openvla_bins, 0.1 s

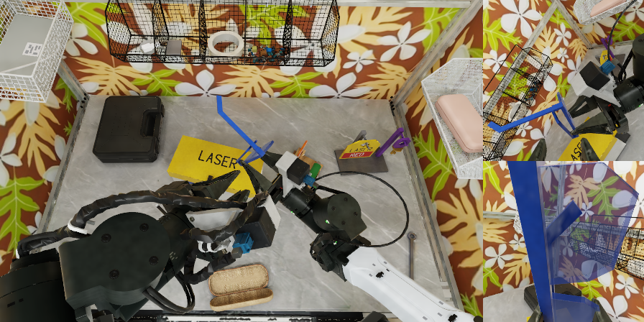R 19 -7 549, -75 -66 5, 64 -71 28, 37. L -7 33 382, 62 -49 61, 42 86 27, 28. Camera 834, 1 -46 -89

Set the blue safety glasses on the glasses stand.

128 128 129 127 129 129 72 130 128 129 131 132 121 75
